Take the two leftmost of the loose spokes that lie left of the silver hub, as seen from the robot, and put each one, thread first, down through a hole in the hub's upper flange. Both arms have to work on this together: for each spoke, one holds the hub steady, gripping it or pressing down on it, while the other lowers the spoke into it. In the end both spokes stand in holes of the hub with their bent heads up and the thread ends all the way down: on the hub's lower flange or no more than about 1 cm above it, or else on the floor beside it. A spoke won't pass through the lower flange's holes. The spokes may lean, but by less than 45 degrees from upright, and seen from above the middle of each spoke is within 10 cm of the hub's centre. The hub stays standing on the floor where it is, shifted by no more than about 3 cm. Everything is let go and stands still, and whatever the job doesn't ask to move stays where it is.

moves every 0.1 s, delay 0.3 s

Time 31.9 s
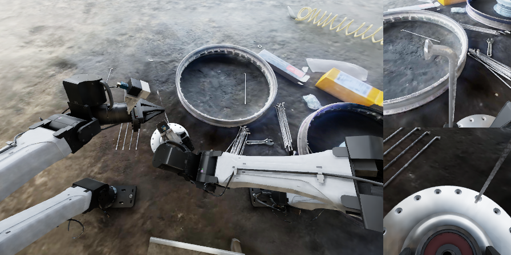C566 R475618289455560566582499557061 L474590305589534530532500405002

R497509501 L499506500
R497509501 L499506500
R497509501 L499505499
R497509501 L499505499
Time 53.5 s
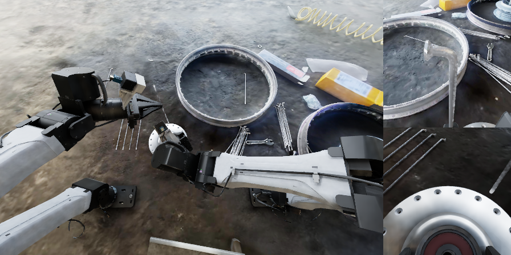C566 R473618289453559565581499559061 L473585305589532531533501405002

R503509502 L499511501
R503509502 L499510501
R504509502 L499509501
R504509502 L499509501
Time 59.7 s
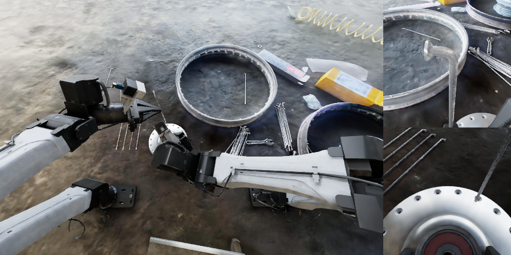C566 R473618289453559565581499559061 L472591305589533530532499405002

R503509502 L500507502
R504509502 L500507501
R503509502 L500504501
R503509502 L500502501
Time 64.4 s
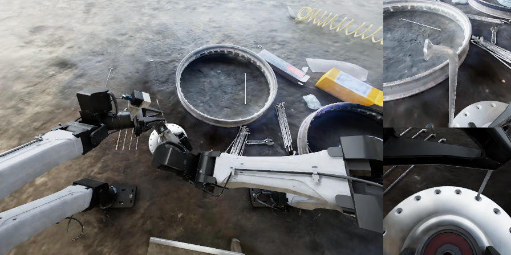C566 R473618289453559565581499559061 L471602305589534530532499405029

R504509502 L443491535487491513500
R504509502498501498490 L442493536483489513500
R504509502 L442500539478485513500
R504509502 L440504542476482514500
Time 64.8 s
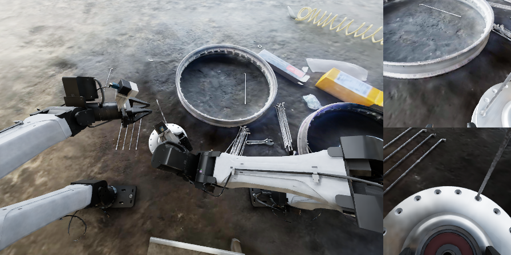C566 R473618289453559565581499559061 L457600316583543537541500409029

R504509502 L439509543476478514500
R504509502 L437512545476476514500
R504509502 L436516545477472514500
R504508502 L435519548478469513500
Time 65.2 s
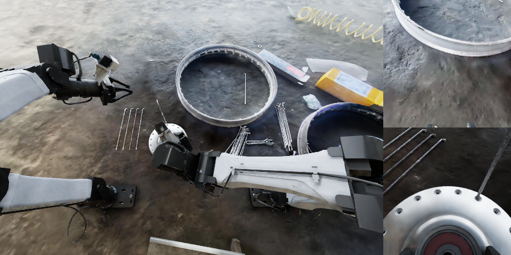C566 R473618289453559565581499559061 L437597334570558542556492418029

R504509502 L434523547480466513500
R504509502 L432525548482464513500
R504509502 L431528548485461512500
R504509502 L430530549488459512500
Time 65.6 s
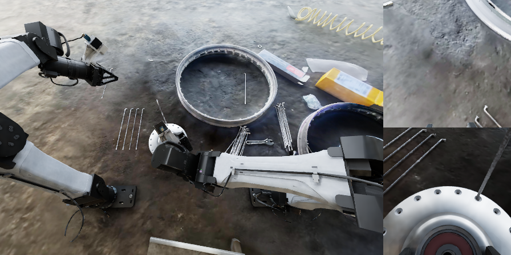C566 R473618289453559565581499559061 L418601352550574545576488436029

R504509502 L432535547492459512500
R504509502 L433537547496459512500
R504509502 L448534535499467510500
R504509502 L460529525502474508500
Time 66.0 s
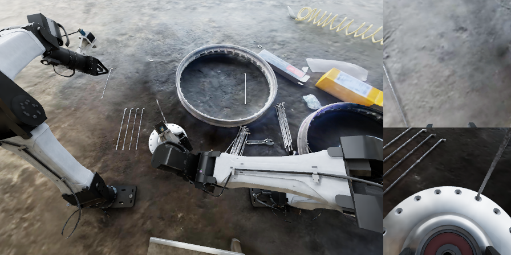C566 R473618289453559565581499559061 L398610369524585547594492467029

R504509502 L475514515503482506500
R504509502 L484504511504488504500
R504509502 L493500504501494502500
R504509502 L501499498499497500500
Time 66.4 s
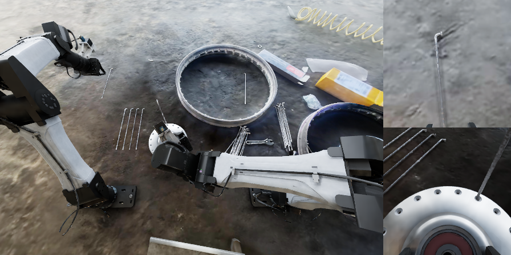C566 R473618289453559565581499559061 L386622378504588548600499494029

R504508502 L502500497
R504509502 L502500497
R504509502 L501499498
R504508502 L501499498
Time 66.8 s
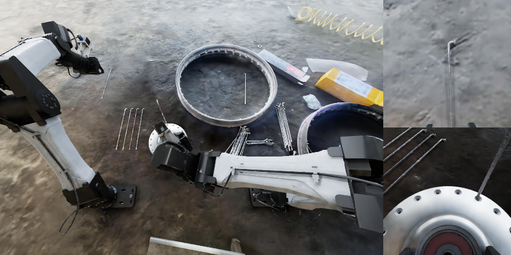C566 R473618289453559565581499559061 L384621379500587550600501498029

R504509502
R504509502
R504509502
R504509502
R504509502
R504509502
R504509502 L499498499
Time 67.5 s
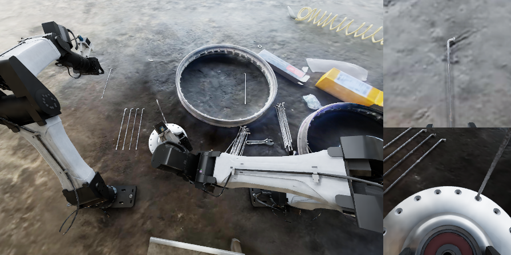C566 R473618289453559565581499559061 L384622379500587549600500499029

R504509502 L499497500
R504509502 L500497501
R504508502 L500497501
R504509502498501498490 L500496501
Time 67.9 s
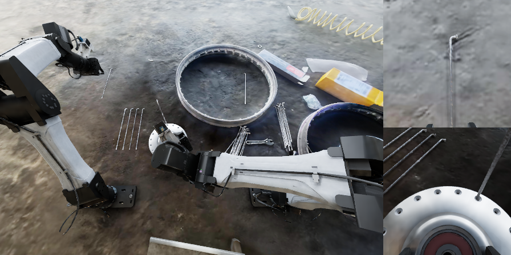C566 R473618289453559565581499559061 L384622378499588548600500501029

R504509502 L501508505501501500500
R504509502 L502518508
R504509502 L503525510501502500500
R504509502 L503525510
R504509502 L503528509
R504509502 L504528508
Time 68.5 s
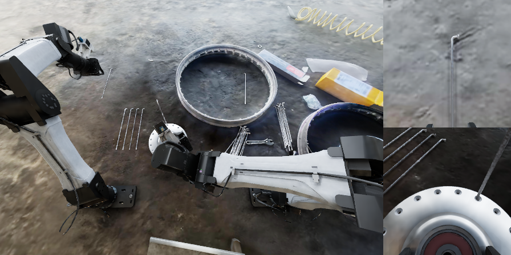C566 R473618289453559565581499559061 L383623379499587549600501501029

R504509502 L505527508
R504509502 L505525508
R504509502 L505520507
R504509502 L505519506
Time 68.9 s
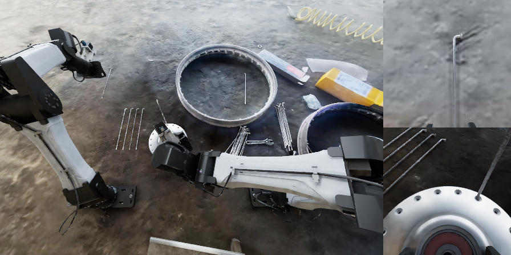C566 R473618289453559565581499559061 L383628380499587549600501501029

R504509502 L504519505
R504509502 L504522505
R504509502 L505523504
R504509502 L505521504
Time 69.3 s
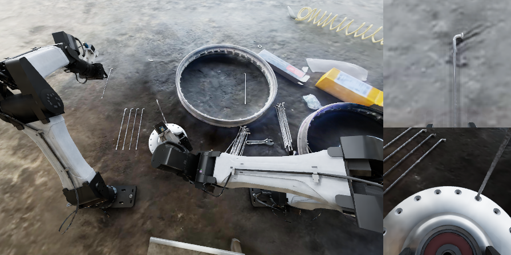C566 R473618289453559565581499559061 L383630380499587549600501501029

R504509502 L505517504
R504509502 L504514505
R504509502 L504513505
R504509502 L505514505
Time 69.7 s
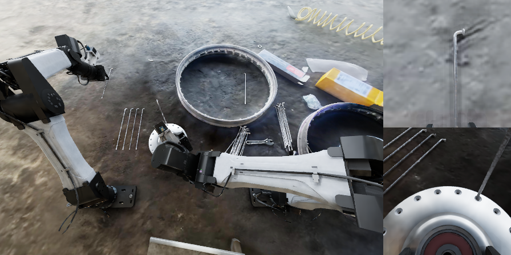C566 R473618289453559565581499559061 L383633380499587549600501501029

R504509502 L505514504
R504509502 L505514504
R504509502 L505513504
R504509502 L505513504
R504509502 L505514504
R504509502 L505513504
R504509502 L505514504
R504509502 L505513504
R504509502498501498490 L505513504
R504509502498501498490 L505508504
R504509502 L505502504
R504509502 L505502504499502499495
R504509502 L505502504500502500495
R504509502 L504502505500502500492
R504509502 L504503505500502500492
R504509502 L504503505500502500492
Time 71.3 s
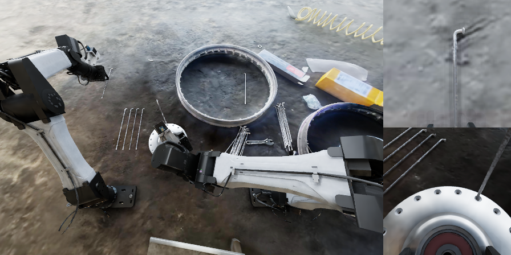C566 R473618289453559565581499559061 L383633380499587549600501501026

R504509502498501498490 L504503506501502500492
R504509502498501498490 L504503506501502500493
R504509502498501498490 L504503506501502500494
R504509502 L504503506501502500495
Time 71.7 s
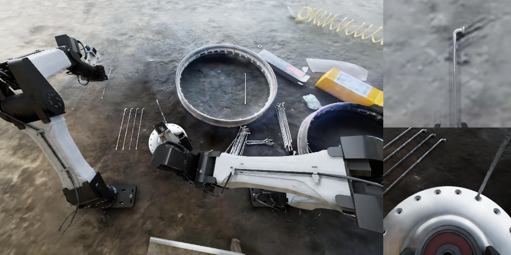C566 R473618289453559565581499559061 L383633380499588548600501501015

R504509502 L504503506501502500495
R504509502498501498490 L504503506501502500495
R504509502 L504503506
R504509502 L503503506
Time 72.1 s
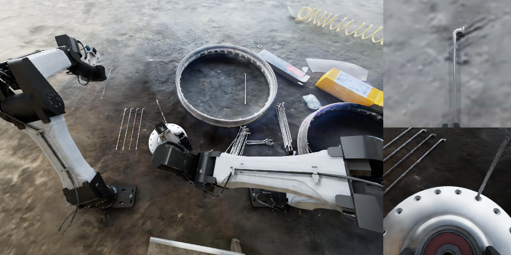C566 R473618289453559565581499559061 L383633380499588548600501501003

R504508502 L501503504
R504509502 L500501502500501500506
R504509502 L503495490497501500500
R504509502 L506489477494501500500
